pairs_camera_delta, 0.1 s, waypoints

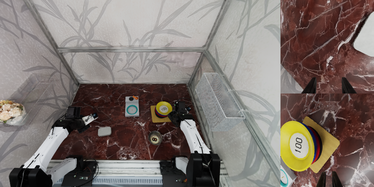R 235 176 862, 2 18 98, 57 80 -15, 12. L -376 212 838, 2 22 98, 53 82 -20, 39. Camera 905, -1 -63 -78

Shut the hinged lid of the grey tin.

R: position x=+1 y=+1 z=+0 rotation rx=-0.1 ry=-0.1 rz=+0.1 grip=-1 | L: position x=-2 y=-6 z=+3 rotation rx=+2.8 ry=-0.4 rz=-0.5 grip=+2
